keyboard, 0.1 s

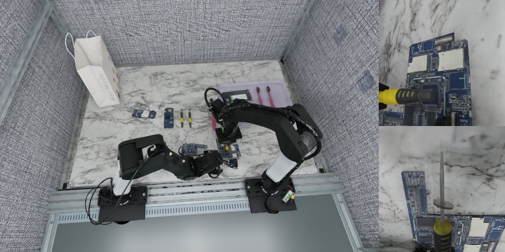R 150 856 375, 1 99 -12, 99 1 17, 8. L 131 885 320, 62 61 49, 13 53 -83, 0. Camera 902, -2 88 48, 100 2 0

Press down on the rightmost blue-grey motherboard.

R> d2 f3 s2 x8 L> s1
